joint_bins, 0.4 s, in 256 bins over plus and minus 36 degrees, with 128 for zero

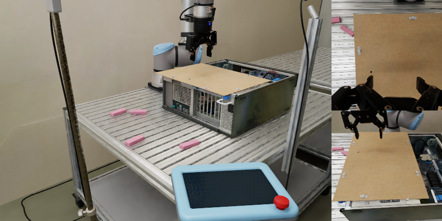R joints 52 -97 108 -95 -90 -34, 402 -140 257, -6 7 -100, 8 99 7, 88. Camera 1218 -1045 525, -70 61 -39, 66 75 0

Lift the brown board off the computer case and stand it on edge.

104 194 65 203 144 65 255
